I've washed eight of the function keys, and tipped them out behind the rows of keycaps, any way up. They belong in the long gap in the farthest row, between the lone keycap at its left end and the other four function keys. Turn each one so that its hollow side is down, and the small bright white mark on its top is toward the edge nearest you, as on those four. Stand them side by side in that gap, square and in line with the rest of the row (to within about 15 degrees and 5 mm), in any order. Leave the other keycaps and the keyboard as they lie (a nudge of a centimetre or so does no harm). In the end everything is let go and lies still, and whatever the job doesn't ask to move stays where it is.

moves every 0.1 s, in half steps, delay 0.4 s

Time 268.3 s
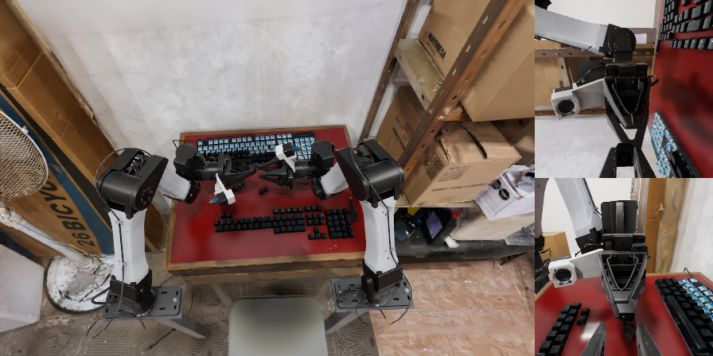C556 R490683379400501495495503600028 L489681379600501502499600499016

R498492509
R498488509507500503500
R498486509507500503500
R498486509507500503500
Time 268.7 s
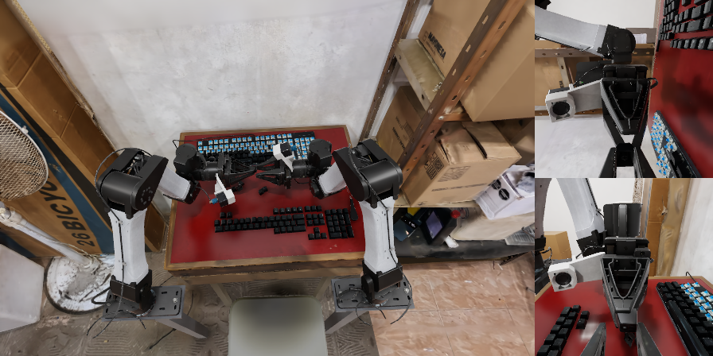C556 R488683379400501494494502600028 L489681379600501502499600499016

R499488506
R501492504
R500496502
hold
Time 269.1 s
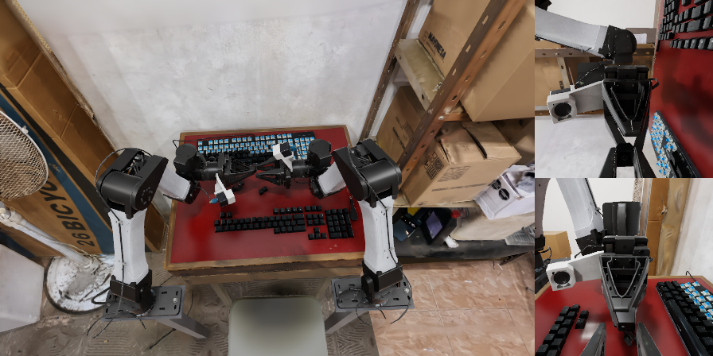C556 R488682380400500494494500600028 L489681379600501502499600499016

hold
hold
hold
R502500500500500500495
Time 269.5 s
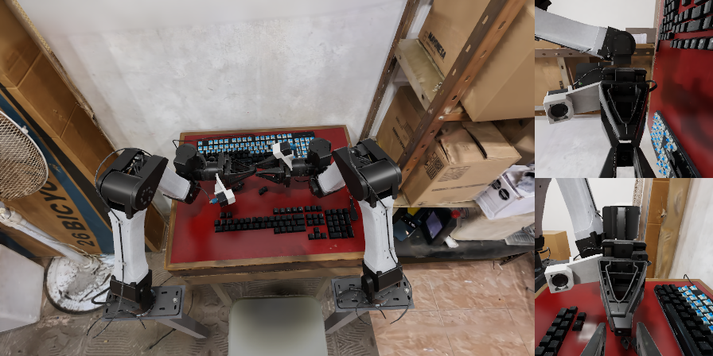C556 R488681380400500494494499600028 L489681379600501502499600499016

R502500500500500500495
R502500500500500500494
R500500500500500500494
R500500498500500500494
R500500498500500500494
R500500500500500500494
